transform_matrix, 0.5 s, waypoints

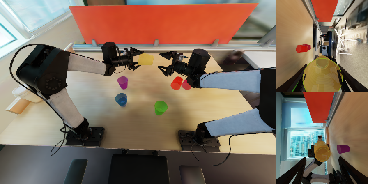R 368 -108 241, 56 82 -7, -5 -5 -100, 82. L 396 5 240, 32 -95 -6, 2 -6 100, 74. Camera -86 -1 567, 58 4 -82, 4 -100 -2
right matrix: 0.824 -0.053 0.565 0.368 -0.567 -0.047 0.822 -0.108 -0.017 -0.997 -0.069 0.241; gripper: 0.082
left matrix: 0.948 0.024 0.317 0.396 0.318 -0.060 -0.946 0.005 -0.003 0.998 -0.064 0.240; gripper: 0.074

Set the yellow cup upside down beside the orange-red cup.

right matrix: 0.819 -0.013 0.573 0.371 -0.573 -0.002 0.819 -0.100 -0.009 -1.000 -0.009 0.253
left matrix: 0.940 0.027 0.340 0.397 0.340 -0.014 -0.940 -0.006 -0.021 1.000 -0.023 0.245; gripper: 0.068
